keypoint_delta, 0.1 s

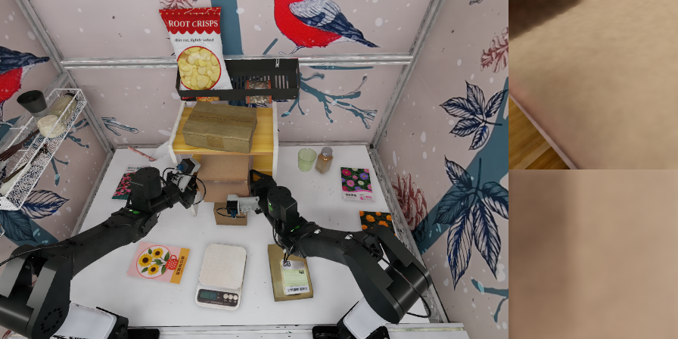R -10 657 519, -43 13 89, -2 -99 14, 50. L -168 657 525, 63 28 73, 71 18 -68, 0. Camera 876, -1 76 65, 100 1 0

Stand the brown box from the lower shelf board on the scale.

R496482451489500495488491493 L494485452517506476522504480
